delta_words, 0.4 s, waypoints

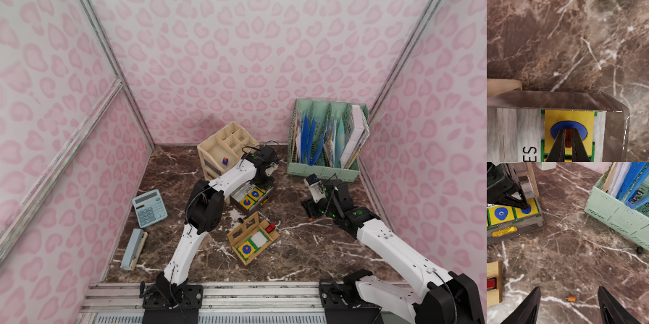R 252 735 418, -24 71 67, 90 -9 42, 64. L 83 815 542, 22 94 24, 75 -1 -66, 9. Camera 887, -1 77 64, 100 1 0

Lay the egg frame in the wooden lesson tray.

R right 0 tipaway 0 open 1 L left 1 up 43 near 1 tipaway 0 open 11
